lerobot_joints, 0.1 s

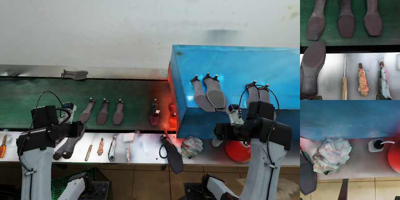R joints -23 62 90 -92 -10 -18, 187 -356 314, 47 -1 -88, -3 -100 0, 92. L joints 18 53 71 -70 11 14, 221 344 286, 64 0 -77, 0 -100 0, 54. Camera -109 2 856, 67 -1 -75, 0 -100 2
{"right_j1.pos": -22.7, "right_j2.pos": 62.2, "right_j3.pos": 90.2, "right_j4.pos": -91.8, "right_j5.pos": -9.7, "right_j6.pos": -18.4, "right_grip.pos": 100, "left_j1.pos": 17.5, "left_j2.pos": 52.5, "left_j3.pos": 71.4, "left_j4.pos": -70.4, "left_j5.pos": 11.4, "left_j6.pos": 13.6, "left_grip.pos": 59}

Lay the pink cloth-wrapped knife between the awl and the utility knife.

{"done": true}
